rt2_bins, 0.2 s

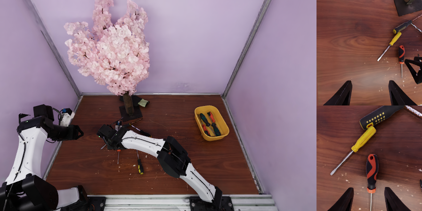R 288 176 67, 41 23 -88, 11 -97 -20, 46. L 274 363 191, 42 -16 -89, -1 -98 18, 55. Camera -125 -54 860, 66 0 -75, 0 -100 0

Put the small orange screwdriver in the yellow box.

0 127 128 129 128 127 128 120 128 128 128 128 128 128 93
